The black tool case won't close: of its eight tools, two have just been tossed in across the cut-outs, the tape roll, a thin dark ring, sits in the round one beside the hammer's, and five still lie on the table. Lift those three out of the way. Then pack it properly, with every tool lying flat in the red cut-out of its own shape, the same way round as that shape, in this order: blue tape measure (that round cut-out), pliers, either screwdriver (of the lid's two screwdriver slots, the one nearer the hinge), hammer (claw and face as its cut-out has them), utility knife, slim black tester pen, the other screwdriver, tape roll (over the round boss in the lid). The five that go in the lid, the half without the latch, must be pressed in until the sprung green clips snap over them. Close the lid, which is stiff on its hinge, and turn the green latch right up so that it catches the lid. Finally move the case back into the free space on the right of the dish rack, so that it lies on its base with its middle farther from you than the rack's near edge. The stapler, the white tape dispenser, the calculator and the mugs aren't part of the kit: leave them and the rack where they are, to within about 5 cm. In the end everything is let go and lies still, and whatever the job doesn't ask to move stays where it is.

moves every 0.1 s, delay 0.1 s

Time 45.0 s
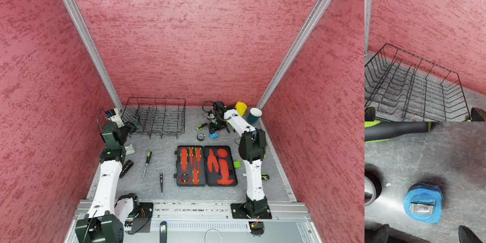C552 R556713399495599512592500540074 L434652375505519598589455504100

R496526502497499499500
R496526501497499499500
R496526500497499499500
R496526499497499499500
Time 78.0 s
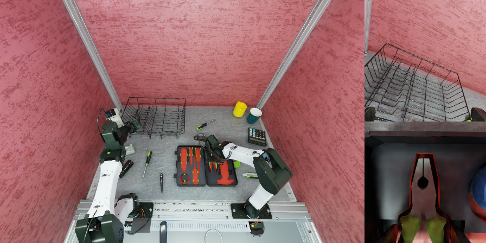C552 R549725354501597524600500499056 L434652375505519598589455504100

R500503500499500500508 L505515495491502502460
R501491501501500501507 L508528491484503504467
R501479500503500503500 L509536488479504506487
R502464499503500503500 L510537486478505507493
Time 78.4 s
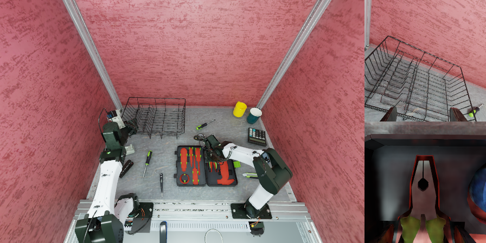C552 R549725354501597525600500499064 L435657374506527596590456507052

R502451499503501503500 L509537486478505508500
R501452500 L506533488481504507500
R511456500499507502500 L507535487479505508500
R524463497496514501500 L507537486478506509500
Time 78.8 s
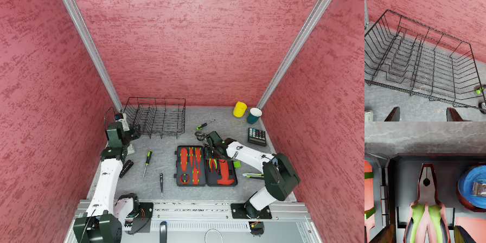C552 R548712356498595530600503498064 L438668369509548587593464510048

R534475495493520502500 L508540485476507510500
R538483495493523503500 L508542483475507510500
R537491495493524504500 L507542482475508510500
R535494494494525505500 L507541481475509510500
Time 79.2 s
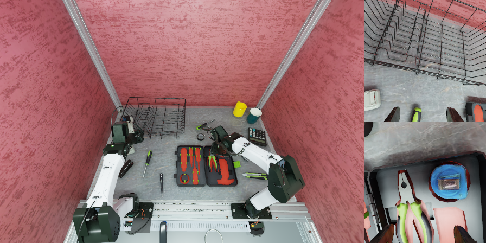C552 R558708356503597525598503479064 L441679366511565576596473510048

R533494496495525506500 L507540480476509510500
R532494496496525507500 L507540480476510511500
R532494496496525507500 L507539480476511511500
R531495495496525507500 L506538481476511511500
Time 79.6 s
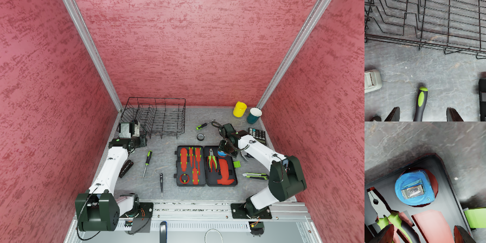C552 R570709357506598520589504454064 L444691362511581557598483506048

R531495495495525506500 L505537481476511510500
R531496495495525506500 L505536480476511510500
R530496496495525506500 L505534479477512510500
R530496498496525507500 L505533479477512509500
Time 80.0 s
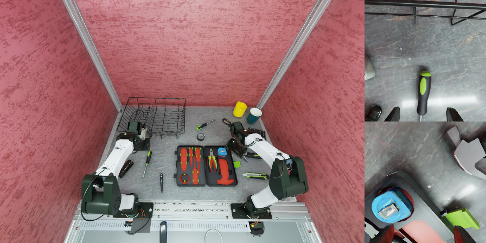C552 R582709356507599515573505432064 L447703358509593536600492497048

R529498499495525507500 L503526482481510508500
R529499498495525507500 L501519485485507507500
R528500498495524507500 L499509488490505505500
R528499498495524507500 L498503491494503503500
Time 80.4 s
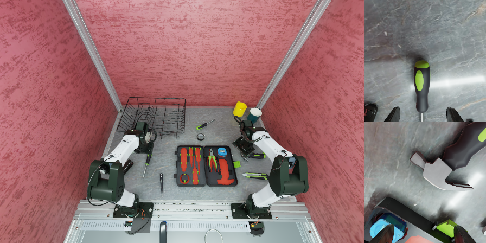C552 R594709357506599512552507415064 L449711354505598520599497488048

R528499498495525506500 L497501492495502502500
R528499498495525506500 L497501492495501502500
R527499497495524507500 L498501492495501502500
R524498497495522507500 L498501493496501502500
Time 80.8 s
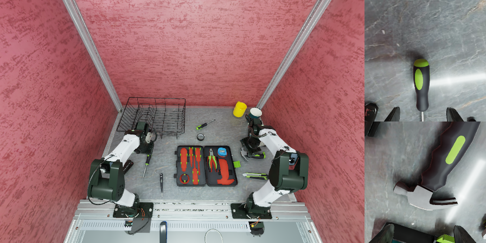C552 R606710358505600507525506403064 L449711353505598519599498487048

R517498497496518506500 L498502494496500502500
R512498496496515505500 L498502495497500501500
R509498495496513505500 L499501497
R509498495496511505500
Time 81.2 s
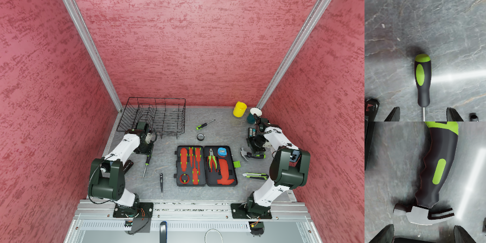C552 R612711358503600505508504400064 L448711352503599515599499487048

R508497495497510505500
R507497495497509505500
R503497495497506504500
R504497496497506504500
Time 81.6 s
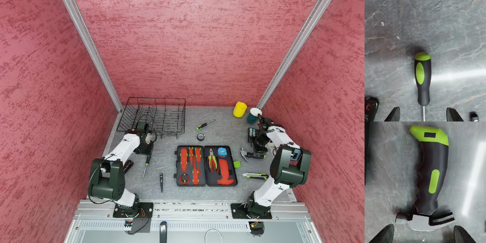C552 R616711358502600504499504400064 L448711352503599515599499486048

R504498495497506504500
R504497495497506504500
R502497495497505504500
R499497495497503504500
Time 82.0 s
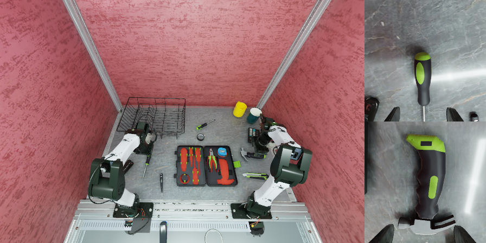C552 R618711358501600503494503400064 L448711352503599515599499486048

R498497495498502504500
R498497494498501503500
R498497494498501503500
R498497495498501503500
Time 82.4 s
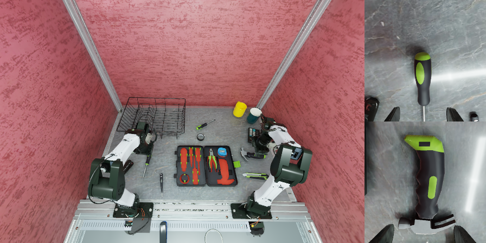C552 R618711357500600502493502400064 L448711352503599515599499486048

R498498497
R499499499
hold
hold
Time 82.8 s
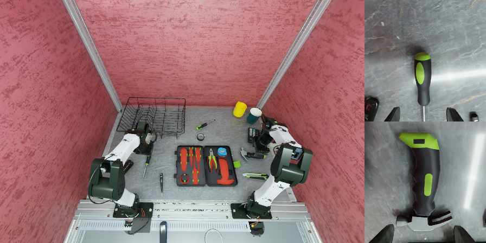C552 R617711356498600501493501400064 L448711352503599515599499486048

hold
hold
L499510501500499500500
L498520502500498500500
L498520500
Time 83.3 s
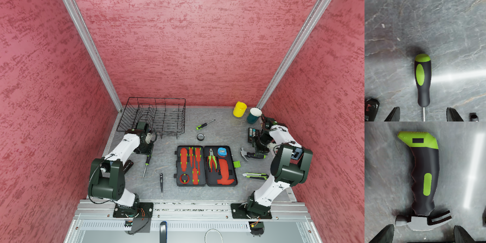C552 R617711356498600501493501400064 L448711353504598518599499486048

L498526496
L498526496
L498526497
L498524496
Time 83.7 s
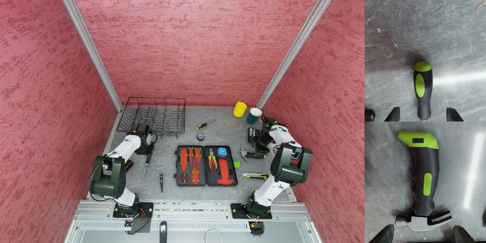C552 R617711356498600501493501400064 L448717354504598517599499486048

L498520496498498500500
L498517496
L498517495
L498518494498498500500
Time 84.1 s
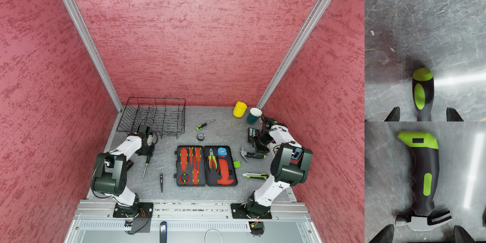C552 R617711356498600501493501400064 L448720355504598518599499486048

L498519493497498500500
L498518493497498501500
L498514493497498501500
L498512492497498500500
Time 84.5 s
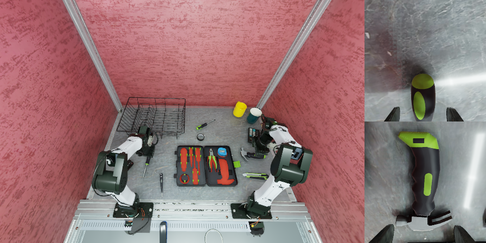C552 R617711356498600501493501400064 L448723355504598518599499486048

L498510492497498500500
L498510491497498500500
L498510490496498500500
L498510490496498501500
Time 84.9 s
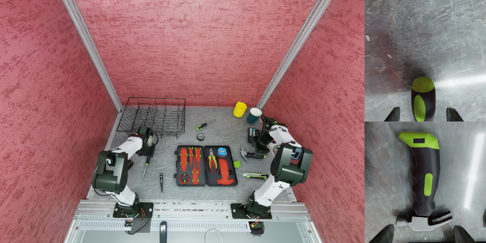C552 R617711357498600501493501400064 L448724355504598519599499487048

L498508491496498501500
L498505494
L499502497
L499501498
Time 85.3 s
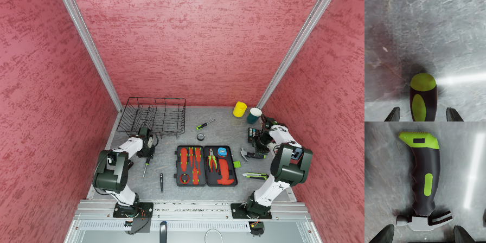C552 R617711357498600501493501400064 L448725354503599516599499488048

hold
hold
hold
hold
L500500499500500500460
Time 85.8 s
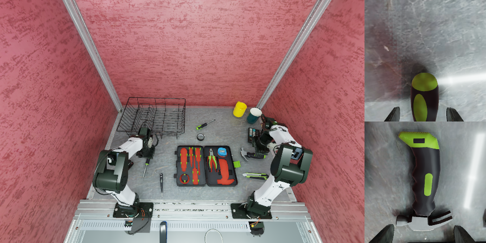C552 R617711357498600501493501400064 L448726353503599516599499489048

L500500499500500500460
L500500499500500500473
L500499500500500500475
L500499500500500500475
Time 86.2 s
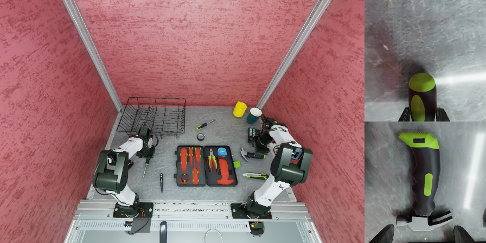C552 R617711357498600501493501400064 L448726353503599516599499489027

L500499500500500500475
L500485500
L500471500
L502453502
L505436507504501499490
L518432509505500499490
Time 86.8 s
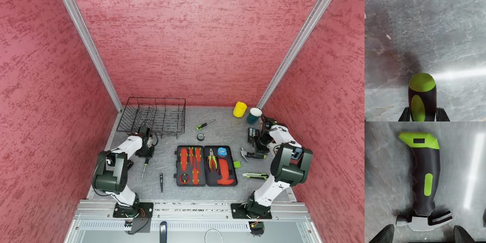C552 R617711357498600501493501400064 L448720352502599512599499489027

L530437504503499499490
L541458499
L543475498499496499490
L541487499499494499490
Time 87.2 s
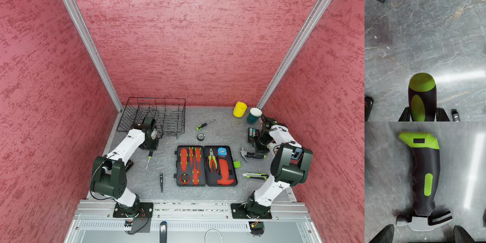C552 R617711357498600501493501400064 L458703355503599517599499486027

L540493503499493499490
L542493508501493499490
L543491510502493499490
L530491510503494499490
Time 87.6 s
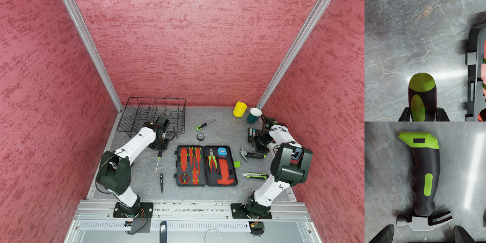C552 R617711357498600501493501400064 L474703354503599514599499489027

L530491509503494499490
L533492509503494499490
L542492512503494498490
L533493509503496498490
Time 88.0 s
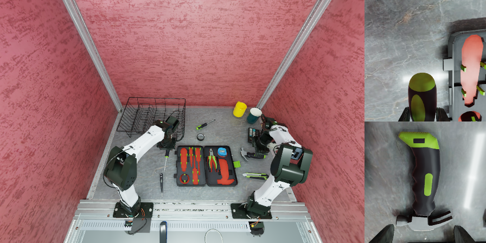C552 R617711357498600501493501400064 L485702355502599514600499492027

L532493509503495498490
L534492509503495498490
L542491512504495498490
L534493508503497498490
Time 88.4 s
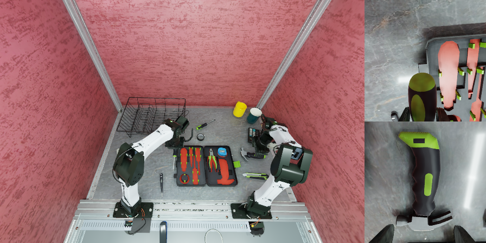C552 R617711357498600501493501400064 L496702357503599515600498495027

L533493507503496499490
L533493507502495499490
L541493510503495499490
L531494507502497499490
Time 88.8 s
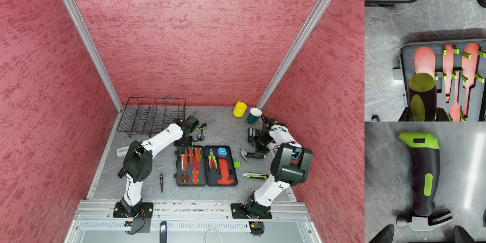C552 R617711357498600501493501400064 L505702358503599516600497497027

L531496505502497499490
L532497505501496499490
L539498508502496499490
L535508506502496499490
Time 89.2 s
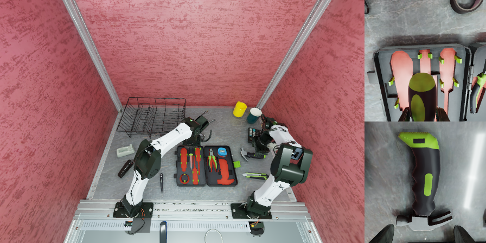C552 R617711357498600501493501400064 L519702360505598517600495499027

L526515502502497500490
L514518502501497500490
L513515506502497499490
L511512508503498499490
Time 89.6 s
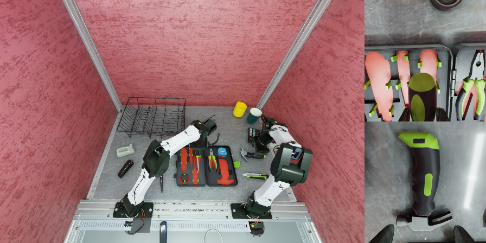C552 R617711357498600501493501400064 L525707358503599516600497499027

L509512507503499499490
L506510507503499499490
L505510506
L504510505
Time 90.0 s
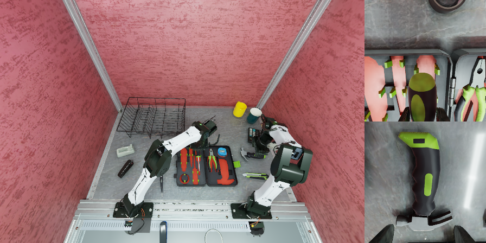C552 R617711357498600501493501400064 L526711359503599517600496501027

L504511505
L504511504
L504508504
L504505504
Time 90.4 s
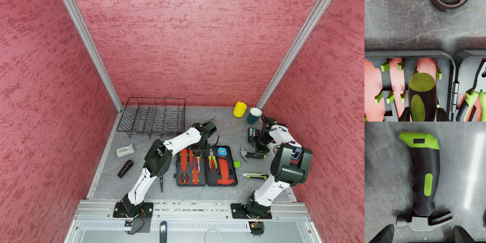C552 R617711357498600501493501400064 L526713359503599517600496501027

L504503504
L504502504
L503502504
L503502503
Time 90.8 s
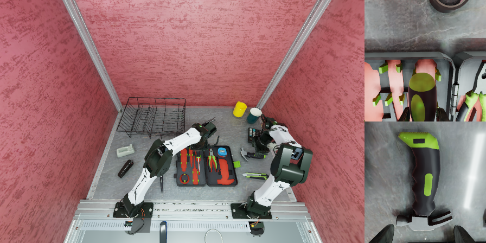C552 R617711357498600501493501400064 L527714359504598517600496502027

L503502503
L502501502
L502500502
L501499501
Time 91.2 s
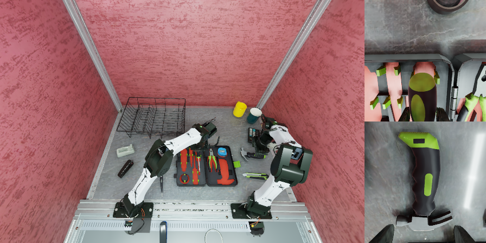C552 R617711357498600501493501400064 L527715360504598518600496501027

L501498501
L501498501
L501498501
L501498501
L501498501
L501498501
L501498501
L501498501
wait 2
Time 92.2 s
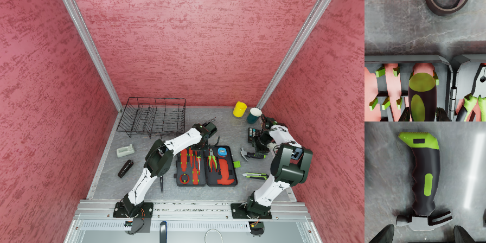C552 R617711357498600501493501400064 L527715360504598519600496501027

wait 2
L500503499
L500506498
L500509498499500501490
L500510498
L500513497
L500514496499501502490
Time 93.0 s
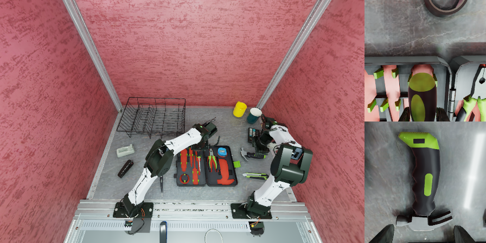C552 R617711357498600501493501400064 L528715360504598519600496502027

L500512496
L499510496
L497509497
L496509497
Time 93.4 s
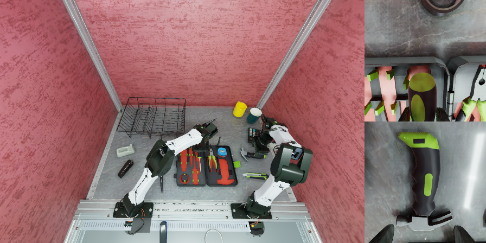C552 R617711357498600501493501400064 L529717360504598519600495501027

L496508497
L496508497
L496507497
L498504498
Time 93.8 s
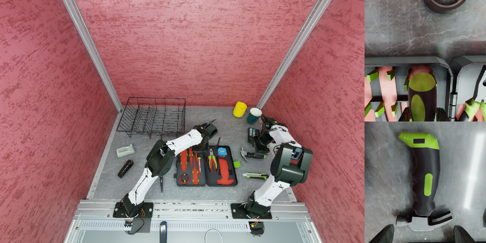C552 R617711357498600501493501400064 L528718360503598518600497501027

L499502499
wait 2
L500505499499500501490
L500509499
L500512499498500502490
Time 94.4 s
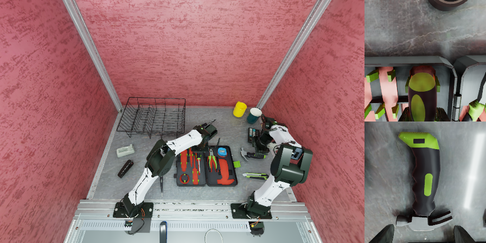C552 R617711357498600501493501400064 L528720359502598518600498501027

L500512500
L500511500
L500513500
L499515499498500502490
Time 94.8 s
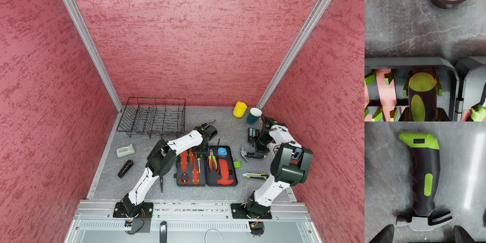C552 R617711357498600501493501400064 L528721359502598518600498501027

L499514499498500502490
L498515499497500502490
L499516499497500502490
L499511498497500501490
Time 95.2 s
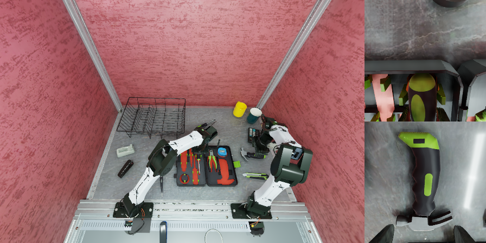C552 R617711357498600501493501400064 L528724360500599517600500501027

L499507499
L499507499
L499507498
L500507498
L500507498
L500507498
L500507498
R502509501 L500502498499500500490
R505519501500499500500 L500498499500500500490
R505531501 L500498499
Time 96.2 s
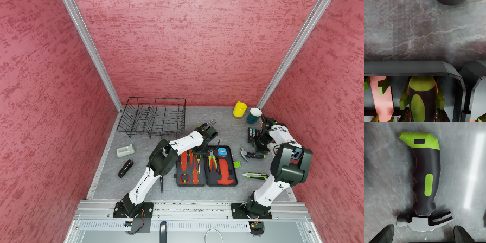C552 R618711357498600501493501400064 L528724360500599517600500501027

R505540500
R503537500 L500498499500500500518
R502530503 L500498499500500500518
R502517503502498499500 L500486500501500498516
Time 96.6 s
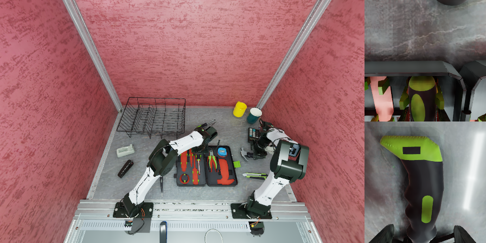C552 R619723356497600499492499400064 L528725360500599517600500501043

R502509503502498499500 L500472501503500497500
R501505501 L498457501503500496500
R500505498 L495443501503500496500
R500505497 L495437502503500496500
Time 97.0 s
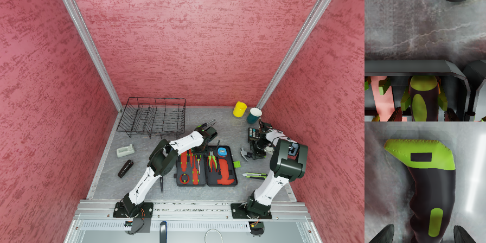C552 R619724358498600502493501400064 L527724359499599516600501501043

R499505496 L483442497503503496500
R499504496 L468454491502505498500
R499502497 L456465486500506500500
R500501499 L455472488500506500500
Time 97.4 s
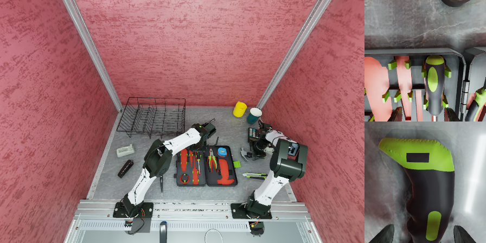C552 R619725357498600501494501400064 L521714357499599516600501499043

L459476489501507499500
L460479489501508498500
L461479489501509497500
L462479490502509497500
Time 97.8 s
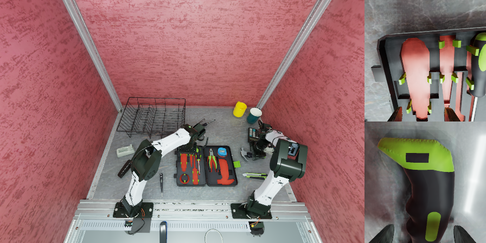C552 R619725357498600501494501400064 L504711351495599511600506493043

L462479491502509497500
L462480490502509496500
L462482489501509496500
L461483488501509497500
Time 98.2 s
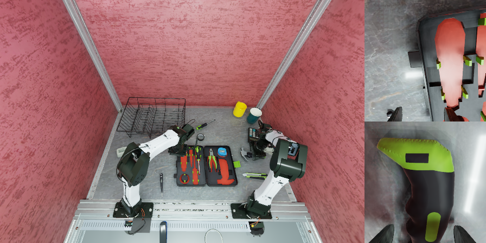C552 R619725357498600501494501400064 L490710347495599509599506487043

L462483488501509497500
L461484488501510497500
L461485487501510497500
L460486486501510497500
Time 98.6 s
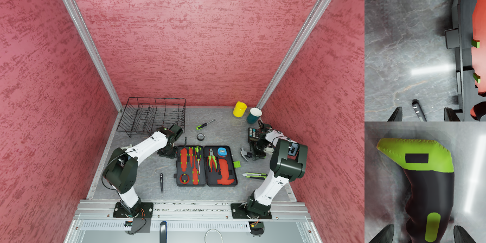C552 R619725357498600501494501400064 L478708344495600507598506482043

L460487485500510497500
L459488484500510497500
L459488483500511497500
L459489482499511497500
